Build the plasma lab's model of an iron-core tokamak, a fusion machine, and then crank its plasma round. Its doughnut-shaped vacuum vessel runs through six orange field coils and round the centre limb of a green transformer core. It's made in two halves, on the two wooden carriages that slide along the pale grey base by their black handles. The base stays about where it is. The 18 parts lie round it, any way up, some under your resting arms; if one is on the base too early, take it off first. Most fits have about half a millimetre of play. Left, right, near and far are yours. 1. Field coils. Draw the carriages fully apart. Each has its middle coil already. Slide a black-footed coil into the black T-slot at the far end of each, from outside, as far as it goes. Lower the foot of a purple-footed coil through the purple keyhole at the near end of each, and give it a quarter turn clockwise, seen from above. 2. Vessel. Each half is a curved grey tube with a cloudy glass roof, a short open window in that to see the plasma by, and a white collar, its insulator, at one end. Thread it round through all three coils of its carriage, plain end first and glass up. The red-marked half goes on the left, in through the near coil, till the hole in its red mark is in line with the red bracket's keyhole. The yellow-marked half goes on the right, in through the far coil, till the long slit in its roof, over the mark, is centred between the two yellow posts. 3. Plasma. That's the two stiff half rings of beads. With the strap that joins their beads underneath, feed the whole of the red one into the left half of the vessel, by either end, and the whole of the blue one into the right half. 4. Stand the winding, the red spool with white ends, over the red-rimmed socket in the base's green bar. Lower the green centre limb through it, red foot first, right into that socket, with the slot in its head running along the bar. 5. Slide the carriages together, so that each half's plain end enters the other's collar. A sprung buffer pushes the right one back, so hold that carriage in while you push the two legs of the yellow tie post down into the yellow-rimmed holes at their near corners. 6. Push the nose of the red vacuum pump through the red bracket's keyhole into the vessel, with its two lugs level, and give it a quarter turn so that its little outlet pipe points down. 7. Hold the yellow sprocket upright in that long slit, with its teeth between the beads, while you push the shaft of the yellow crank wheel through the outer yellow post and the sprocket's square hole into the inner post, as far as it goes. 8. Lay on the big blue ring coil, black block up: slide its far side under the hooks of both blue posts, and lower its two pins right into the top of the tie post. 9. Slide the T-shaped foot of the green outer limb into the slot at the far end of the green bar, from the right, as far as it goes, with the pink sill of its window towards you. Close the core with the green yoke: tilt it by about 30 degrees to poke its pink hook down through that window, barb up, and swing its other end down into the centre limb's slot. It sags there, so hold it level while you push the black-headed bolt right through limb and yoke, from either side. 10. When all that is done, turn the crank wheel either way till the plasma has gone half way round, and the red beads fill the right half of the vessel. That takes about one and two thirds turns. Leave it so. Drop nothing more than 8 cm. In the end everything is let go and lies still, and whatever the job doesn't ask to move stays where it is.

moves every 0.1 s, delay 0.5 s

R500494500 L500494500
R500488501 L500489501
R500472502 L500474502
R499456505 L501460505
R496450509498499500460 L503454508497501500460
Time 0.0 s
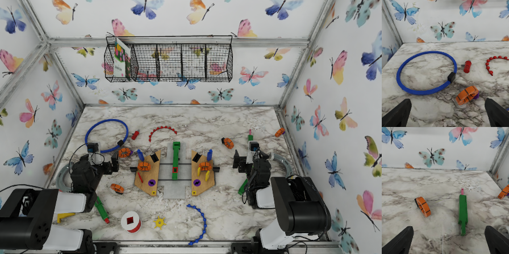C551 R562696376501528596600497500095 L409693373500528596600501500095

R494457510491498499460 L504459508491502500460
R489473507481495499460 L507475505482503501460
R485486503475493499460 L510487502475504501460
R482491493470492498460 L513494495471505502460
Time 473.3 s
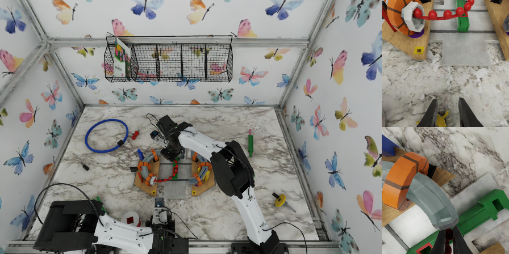C551 R478708376477595519559498581012 L474714316500563578600499502029

R501495500503508501490
R500495501504509501490
R500496501504509501490
R499497501504509501490
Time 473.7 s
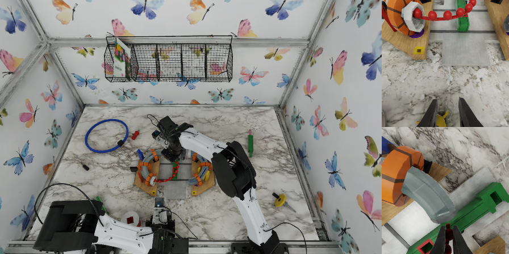C551 R480708376478596520562498578012 L474714316500563578600499502029

R499497500504509501490
R498497499505510502490
R498497499505510502490
R496496499505509502490
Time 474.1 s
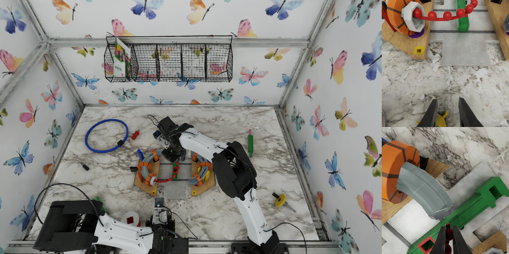C551 R481708375480596520566498575012 L474714316500563578600499502029

R495495500505508502490
R494494500505509502490
R495495501505509502490
R495495502505509503490
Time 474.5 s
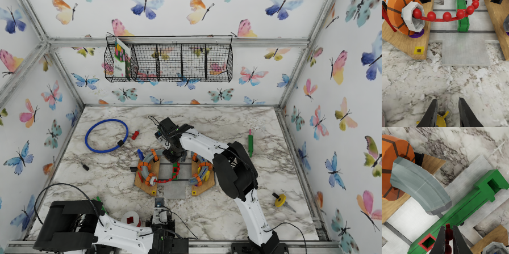C551 R483708374482596521570497571012 L474714316500563578600499502029

R495497501504509503490
R495498500504510503490
R494497501505508503490
R493497501505506503490
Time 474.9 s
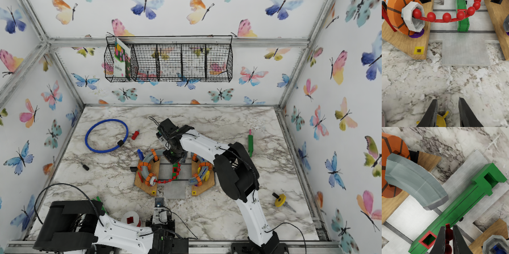C551 R483707373484596523574496568012 L474714316500563578600499502029

R492497502505505503490
R491497503505504503490
R491497503505504503490
R491497503505503503490
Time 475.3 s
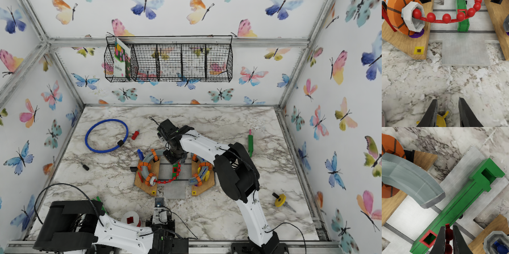C551 R484708372485596523577496564012 L474714316500563578600499502029

R491497503505503503490
R492496504504502503490
R496495503502500502490
R498496501
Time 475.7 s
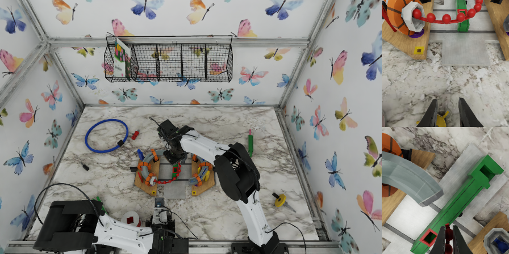C551 R484708372486596524578496562012 L474714316500563578600499502029

R502497499
R503498498
R503498498
R503498498
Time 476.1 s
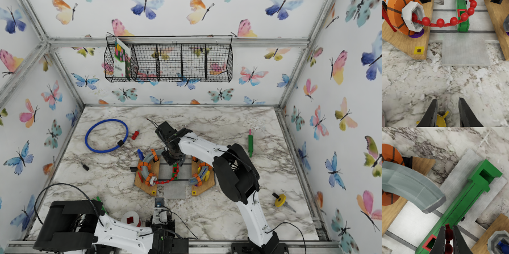C551 R482708373485595529580495559012 L474714316500563578600499502029

R503498498
R503498498
R503499498
R502499497
R502499497
R501499497
R501499498
R500499498
hold
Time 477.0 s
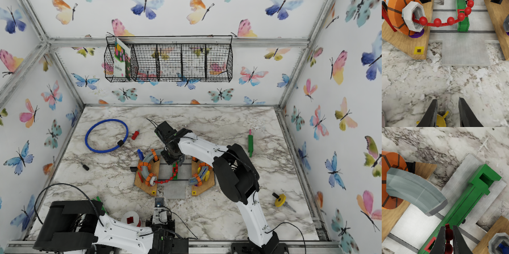C551 R481707374485594529580495559012 L474714316500563578600499502029

hold
hold
hold
hold
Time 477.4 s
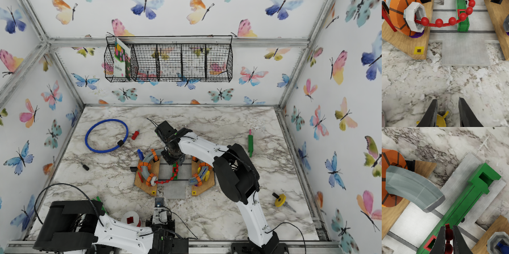C551 R482707373485595529580495560012 L474714316500563578600499502029

R499504499497502495490
R497507500494503491490
R497510500494503491490
R498522500495500492490
R502529500496497493490
R500529502497494493490
R499529504498491493490
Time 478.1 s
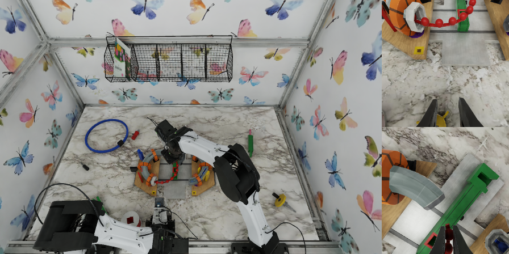C551 R481703374485595527580495560012 L474714316500563578600499502029

R499529504498489493490
R499530503497489493490
R501530502497492494490
R502531501496495494490
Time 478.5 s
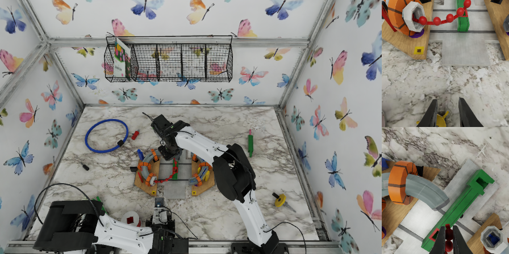C551 R479701374486596526578495563012 L474714316500563578600499502029

R505532499496498493490
R505531499496499493490
R506531499496500493490
R506532499496500493490
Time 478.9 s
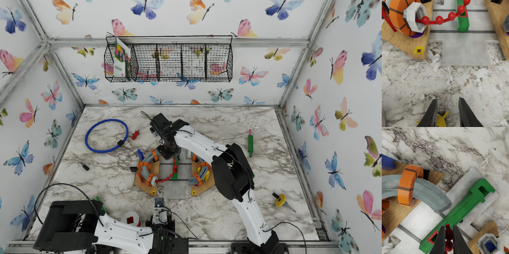C551 R477700376484595526572494570012 L474714316500563578600499502029

R507530499497501493490
R507527499498501493490
R507524498499501493490
R507519497499500493490
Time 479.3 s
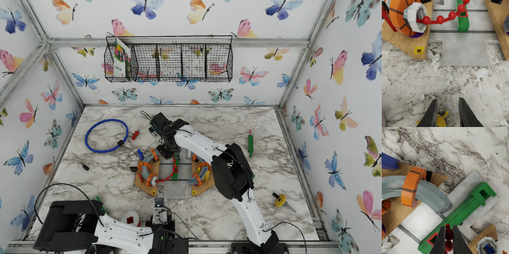C551 R477701376482595525569494572012 L474714316500563578600499502029

R507515497499500494490
R506513496499500494490
R506510497500500495490
R505507497500500496490
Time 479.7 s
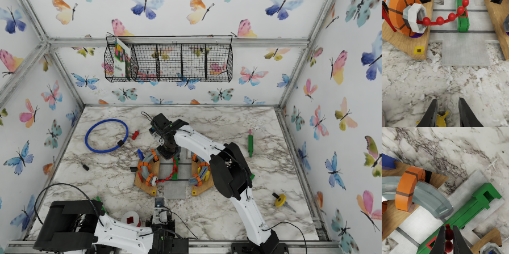C551 R477704376483596523569496572012 L474714316500563578600499502029

R504504498
R503501498
R502500498
R502500499
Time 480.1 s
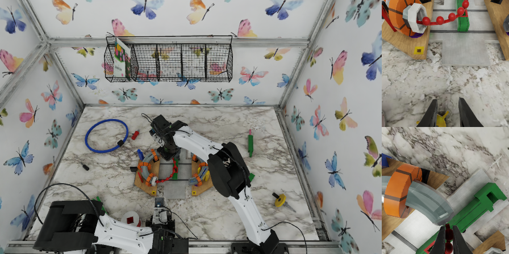C551 R477707376485596522569495572012 L474714316500563578600499502029

R502500499
R501500499
R501499499
hold
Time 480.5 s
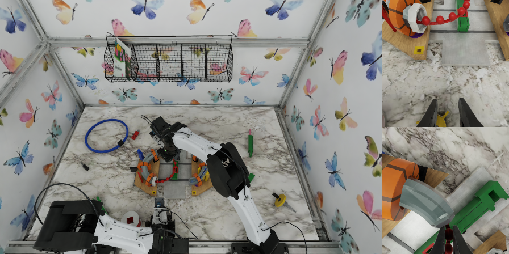C551 R478708376487596523569493572012 L474714316500563578600499502029

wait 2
R500499498500501500490
R500499497500503501490
R501498497500504501490
R502497497500505501490
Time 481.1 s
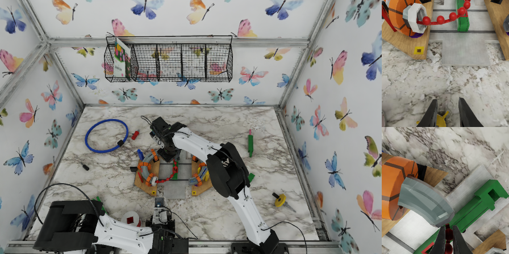C551 R478708376488597522569492572012 L474714316500563578600499502029

R502496498500506501490
R501495499500507502490
R501495500501507502490
R500496501501507503490
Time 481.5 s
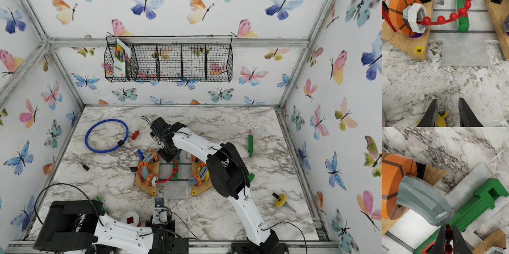C551 R479708376489597522570492571012 L474714316500563578600499502029

R499496500502507503490
R498496500502508503490
R497494499503508504490
R496492499503508504490
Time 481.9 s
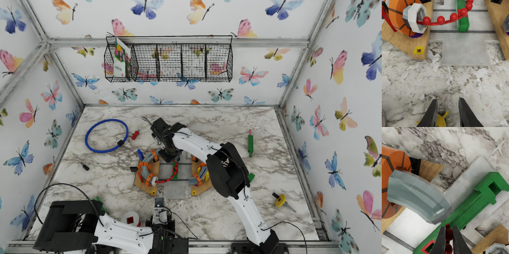C551 R480709375491597521573492568012 L474714316500563578600499502029

R495489499504508504490
R493483501505507505490
R493482502505508505490
R493481503505508506490
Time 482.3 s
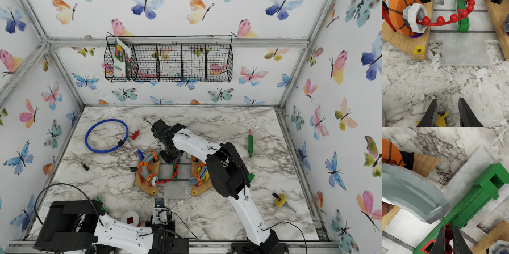C551 R482711373493598520576492565012 L474714316500563578600499502029

R493482503505508506490
R492482504506508507490
R491482504506507507490
R490481506507506507490
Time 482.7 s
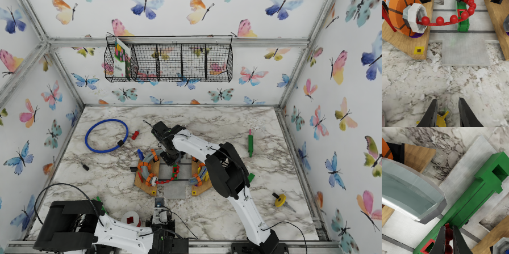C551 R483712372496598519579492561012 L474714316500563578600499502029

R489480507507505507490
R488480507507504507490
R488480507507504508490
R489481507506503508490
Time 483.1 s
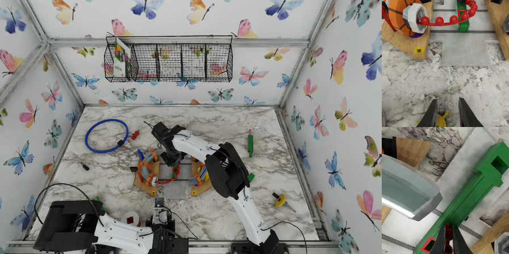C551 R484712371498598518581491558012 L474714316500563578600499502029

R489483507505502508490
R490485507504501507490
R491487506503501506490
R492487506503501506490
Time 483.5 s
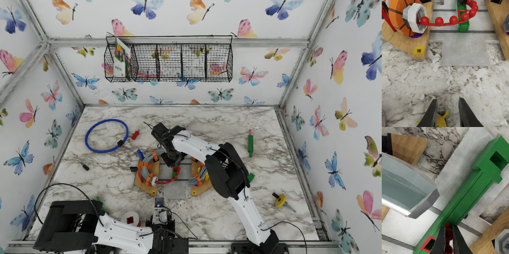C551 R485712371499598518582490556012 L474714316500563578600499502029

R492488506502501506490
R493489505502501506490
R500500500500500500490
R500500500500500500490
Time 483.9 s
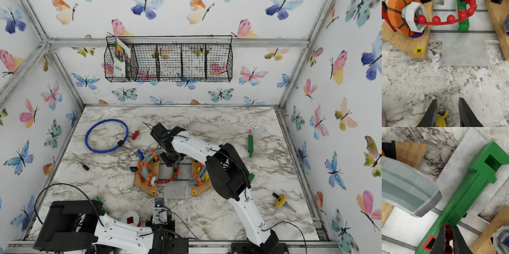C551 R484711371499598522583489555012 L474714316500563578600499502029

R501503499
R501503499
R500498500503501498490
R498493501506503498490
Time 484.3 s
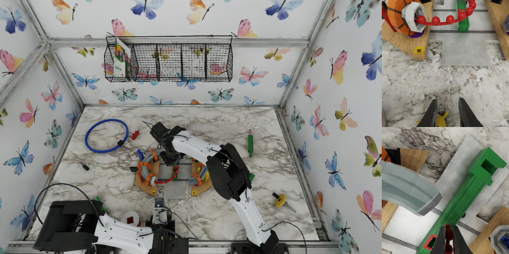C551 R483709372497597524583489554012 L474714316500563578600499502029

R497493503506499498490
R496496504504495498490
R495500505502491499490
R495502505501488498490
R495502505501486498490
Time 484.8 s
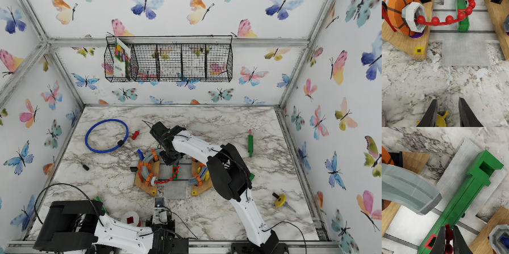C551 R483708372497597526584488553012 L474714316500563578600499502029

R495503505500485497490
R498504503499488497490
R500504501498491497490
R502506500497494497490
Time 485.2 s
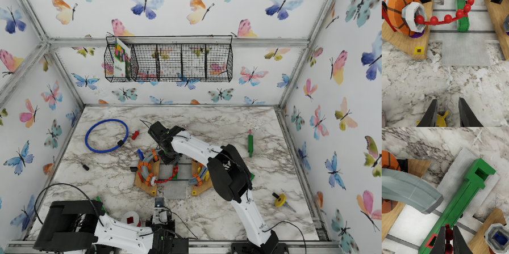C551 R481706373496595530582486556012 L474714316500563578600499502029

R503506499497495497490
R503507498497495497490
R504507498497496497490
R504507498497496497490
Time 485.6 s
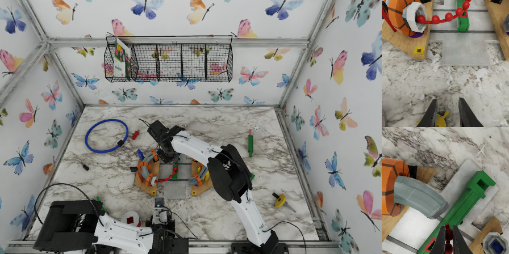C551 R479706375493595532577485561012 L474714316500563578600499502029

R504507497497497497490
R503508496497498497490
R504509495496499497490
R504510495497500497490
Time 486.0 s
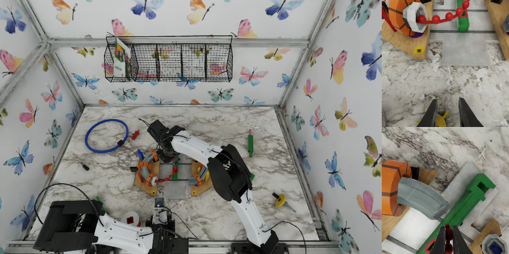C551 R479705375492594532576485564012 L474714316500563578600499502029

R504510496497500497490
R503510497497500498490
R503509498498500498490
R503507499
